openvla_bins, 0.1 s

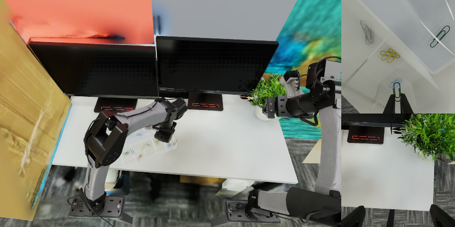R 379 -12 640, 0 11 99, 100 2 -1, 92. L -22 117 860, -2 56 83, 40 -76 52, 9. Camera 838, 1 -57 -82

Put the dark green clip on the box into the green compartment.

128 128 128 128 128 128 255 128 125 123 129 128 128 12
